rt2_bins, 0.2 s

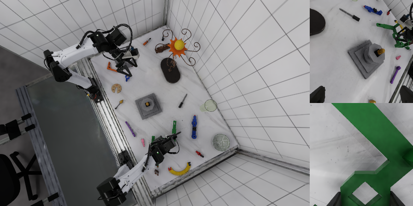R 292 -276 58, 24 1 -97, 18 -98 3, 60. L 325 211 240, 32 -72 -61, -59 -66 47, 99. Camera 297 -149 976, 8 16 -98, 89 -45 0

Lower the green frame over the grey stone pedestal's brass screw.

0 132 154 148 129 130 142 205 128 128 128 128 128 128 0
